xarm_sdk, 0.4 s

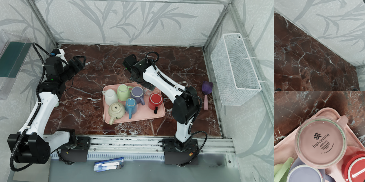R 321 -99 176, 33 -20 -92, -49 -87 1, 96. L 368 252 283, 88 -28 -39, 9 -70 71, 77. Camera -163 -46 989, 46 -1 -89, 2 -100 2
right.set_servo_cartesian([320.5, -98.8, 175.9, 179.3, -22.9, -29.2])
right.set_gripper_position(848)
left.set_servo_cartesian([368.5, 251.8, 282.6, 118.6, -36.0, 54.7])
left.set_gripper_position(683)

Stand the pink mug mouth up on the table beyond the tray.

right.set_servo_cartesian([328.2, -109.3, 144.4, 178.6, -23.2, -28.9])
left.set_servo_cartesian([368.4, 251.8, 282.7, 118.7, -35.9, 54.7])
left.set_gripper_position(669)
